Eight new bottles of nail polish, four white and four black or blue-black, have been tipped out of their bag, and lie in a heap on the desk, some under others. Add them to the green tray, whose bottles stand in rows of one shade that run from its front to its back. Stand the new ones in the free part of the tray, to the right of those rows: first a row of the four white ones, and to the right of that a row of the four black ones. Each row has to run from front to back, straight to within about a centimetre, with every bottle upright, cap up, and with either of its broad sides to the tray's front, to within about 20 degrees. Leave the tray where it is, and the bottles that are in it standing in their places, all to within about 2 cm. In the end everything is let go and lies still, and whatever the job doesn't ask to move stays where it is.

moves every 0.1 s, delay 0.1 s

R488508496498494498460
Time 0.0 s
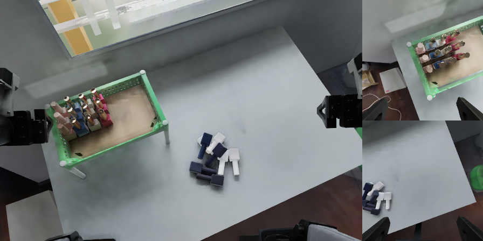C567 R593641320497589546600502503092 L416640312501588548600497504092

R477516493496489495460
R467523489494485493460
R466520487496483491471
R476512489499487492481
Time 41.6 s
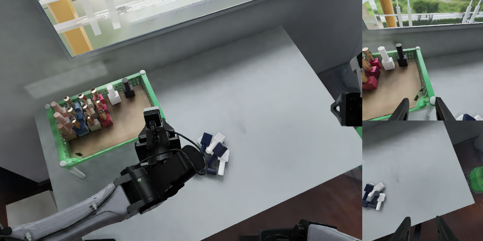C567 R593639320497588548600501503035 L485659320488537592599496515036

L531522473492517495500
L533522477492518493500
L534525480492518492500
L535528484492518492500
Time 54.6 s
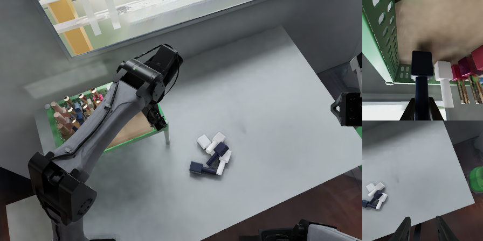C567 R593639320497588548600501503035 L467668347462580546422499438017

L492495494
L492495493
L492495493
L493495494
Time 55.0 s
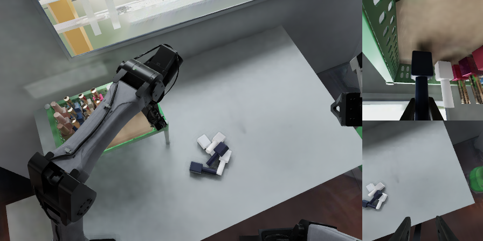C567 R593639320497588548600501503035 L467668346462580546422499438017

L495495496
L497498498
L499501498
L499502498
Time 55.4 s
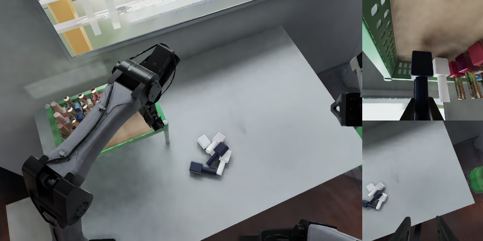C567 R593639320497588548600501503035 L466666346463580547421499438017

L499501499
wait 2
R493504499499495497500 L498503498
R486509498497489494500 L497505498
R479515496496482491500 L497507498
R476518495495478489500 L499505501
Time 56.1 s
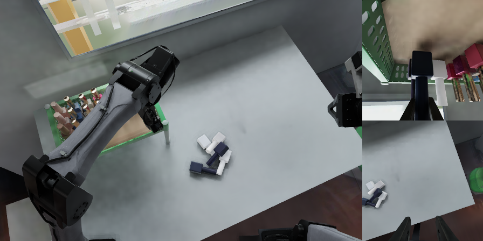C567 R590641320496589546600500509035 L465668345461580545421497439017

R477519494495477488500 L501502503503500498490
R478516494497476488500 L502501504504500497490
R478517494497476488500 L503499504503500497490
R478516495497476488500 L503499505503500498490
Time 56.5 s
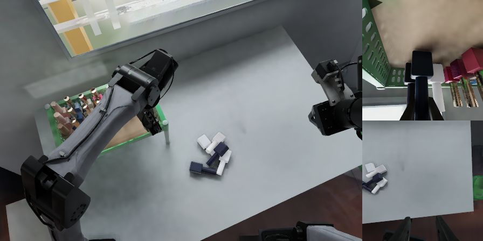C567 R581648318494593537593491536035 L464670344461580545421496438017

R478516495498475487500 L503499505502500498490
R478516496498475487500 L504499505502500498490
R480517496497477488500 L503499504
R483515498498480489500 L503499504
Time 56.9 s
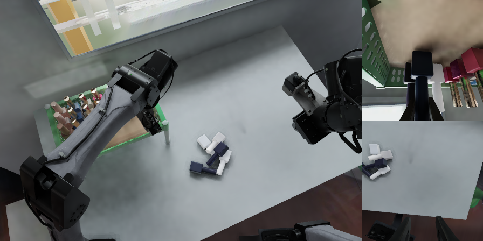C567 R573653316495595532581485556035 L464670344461580545421496438017

R487515499498483491500 L503499503
R493512501498489493500 L502500502
R494510501498491494500 L502500502501500499522
R494509501499492495500 L502500501500500499522
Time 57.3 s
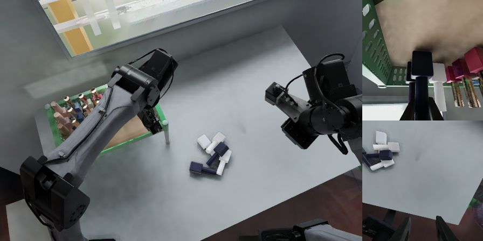C567 R569656315497596529570481569035 L464669345462580546421498438019

R492509500498491495500 L501500500500500499517
R493510499498491495500
R493510499498491495500
R493510499498492495500
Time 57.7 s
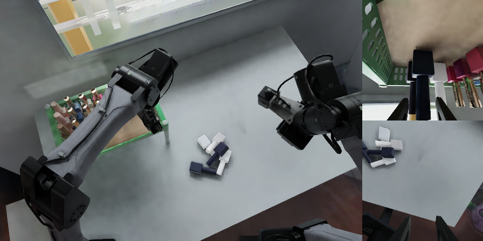C567 R566658315498596528563480575035 L464669345462580547421499438037

R494509499498493495500
R497507500498495496500
R499506501499497497500
R500505500499498498500
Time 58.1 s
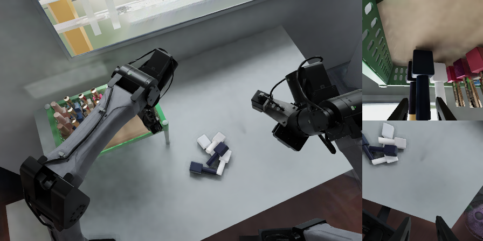C567 R565659315499596527559479578035 L464669345462580547421499438037

R500505500
R500505500
R500503500
R500502500
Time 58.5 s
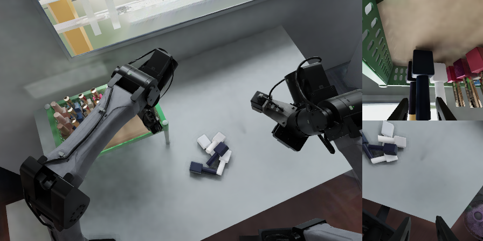C567 R565660315500596526558479579035 L464669345462580547421499438037

hold
hold
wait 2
R493505499499495497500 L503485497
R487510497497489495500 L506471493
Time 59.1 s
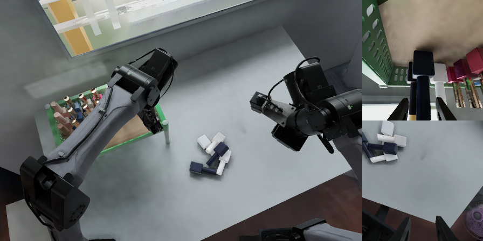C567 R565660315500597526557478579035 L465669345463580547421499438037

R485512496497487494500 L507465491
R484515496496484492500 L503469482499497499500
R482515495496481491500 L499477475497494498500
R479517495496479490500 L492487474497488495500
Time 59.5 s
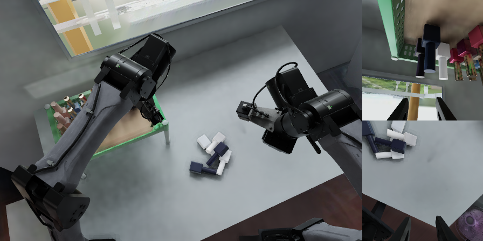C567 R559664313503597522543479588035 L466655345466578552423508437037

R479519495495478489500 L487490476500484490500
R480519495496478489500 L483495477501480487500
R480519495496477489500 L482495478502478485500
R480519494496477488500 L479498479502477485500
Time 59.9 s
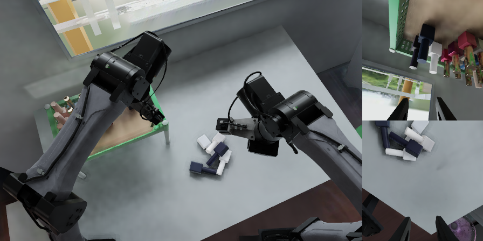C567 R549671311508598518515481597035 L463648340469581550435521426037

R480519495495477488500 L480503481501476485500
R480519495495477488500 L481506481500476485500
R480519495495477488500 L482505482501476484500
R479517495496477489500 L482505482501476484500
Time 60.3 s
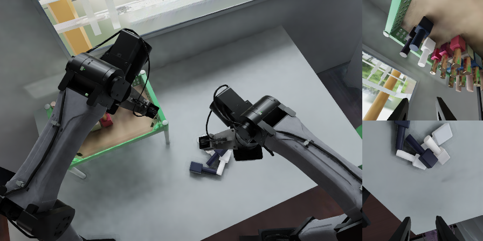C567 R542678309515598515491486599035 L457647337470583547455532417037

R479516496496477489500 L483504482501476484500
R479515497496477489500 L485504483502476483500
R479515498496477489500 L485505483501476483500
R477514499497476490500 L485505484501476483500
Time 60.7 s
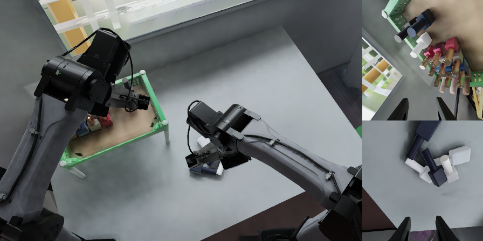C567 R535686307522596514466494594035 L450645334473585545481541411037

R477514500497476490500 L486504485501476483500
R477516500497476489500 L487505485501476483500
R478517501496476489500 L487505484501476483500
R481516501496479490500 L487505484501476483500
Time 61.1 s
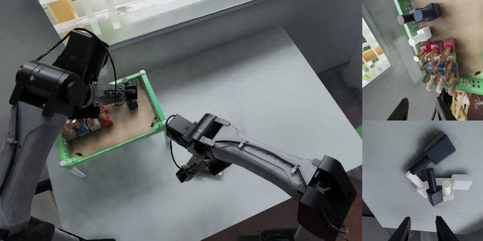C567 R527694305529595516444503582035 L444643330477587543509546412037

R484514502497481491500 L487505485501476483500
R491505503498487494500 L488505485501476482500
R496499503499493496500 L488505486501476482500
R500494503500497497500 L489505487501476482500
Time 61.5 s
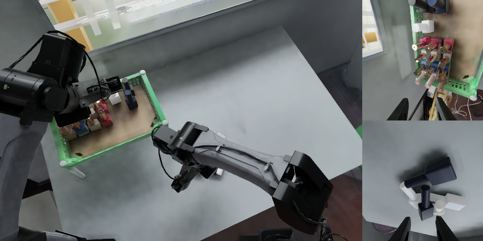C567 R522700305532593518430511571035 L438642327481589542536546419037

R501494503 L489504487502476482500
R502495501 L490504488502477482500
R502495501 L490504488502477482500
R503496499 L490503490502477481500
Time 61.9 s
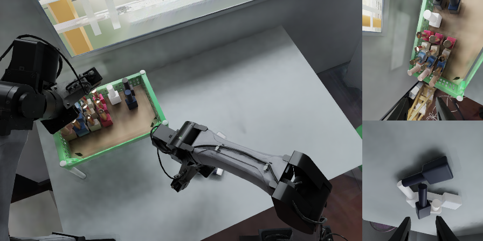C567 R521699306532593519429510570035 L432641323486590541561541432037

R505497498498500497500 L490504491503477481500
R507498496498500497500 L491504491503477481500
R506499496498500497500 L492503492503477481500
R504499498 L492501494504477481500
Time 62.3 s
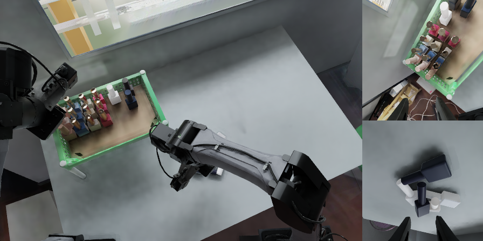C567 R521698306533592519429511570035 L426640319490590542581532451037

R503500499 L491501495504477481500
L491502494504477481500
L492502496505478482500
L497502499504484486500
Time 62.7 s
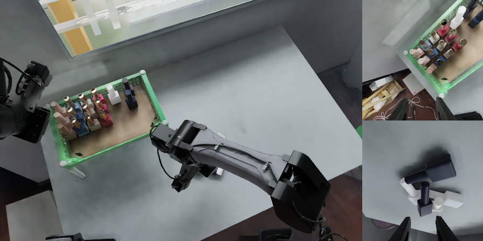C567 R522698305534592518429512570035 L420639314494590544596518476037

L499502501504487487500
L499502503504488488500
L496503503503488488500
L497502504504489490500
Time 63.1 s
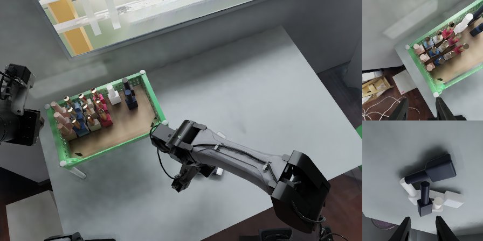C567 R522698305534592518429512569035 L418638312497589545599509490037

L498501504504490490500
L498501503504490490500
L497501503504490491500
L499502505503493493500
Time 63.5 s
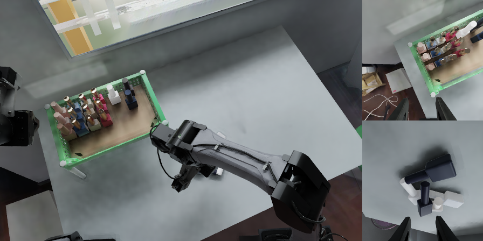C567 R522698305534592518429512569035 L416638311498588547600502500037

L501503507502496495500
L502503508502499496500
L502503508501499497500
L502503508501500497500
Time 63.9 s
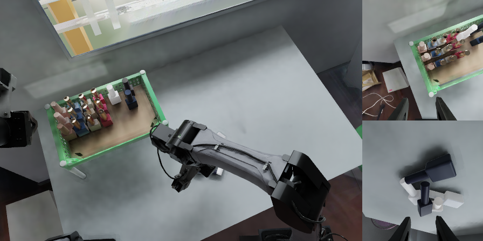C567 R522698305534592518429512569035 L416637311499588548600499504037

L502503508
L501504508
L501504506
L500504504
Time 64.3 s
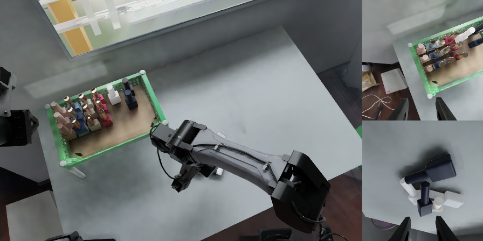C567 R522698305534592518429512569035 L416637312500587549600498504037

L499502503
L499502502
L499502501
hold
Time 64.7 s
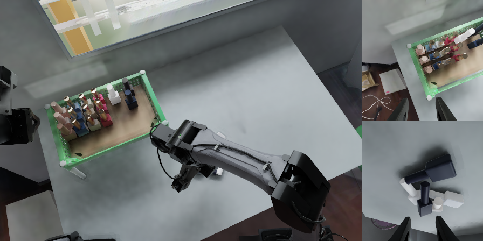C567 R522698305534592518429512569035 L416638313501587549600497504037

hold
hold
R503513502499501498505
R505523503498501497505
R506529504497502496500
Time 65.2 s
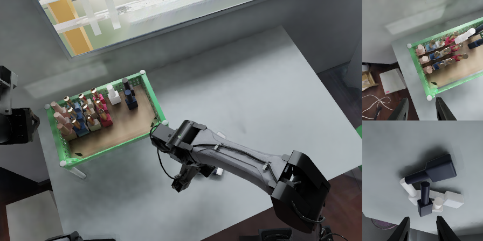C567 R522699305535592518429513569039 L416638313501587549600497504037

R506530505498502497500
R504525507
R503521506
R502518506501501500500
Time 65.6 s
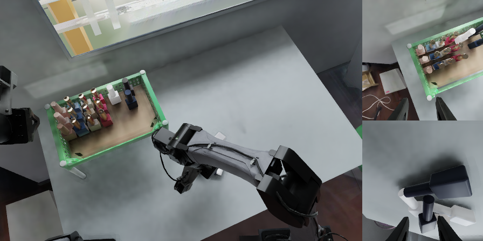C567 R524707305539591515430518569040 L416638313501587549600497504037

R501516505
R501512505
R502511505
R503511505
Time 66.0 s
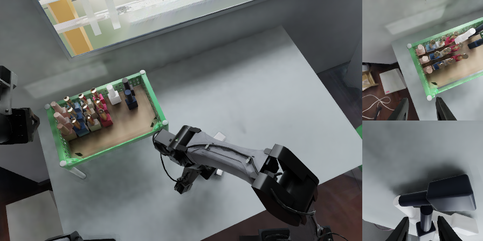C567 R524710305539591515430518569040 L416638313501587549600497504037

R504513505
R505514505
R504511504
R503507504
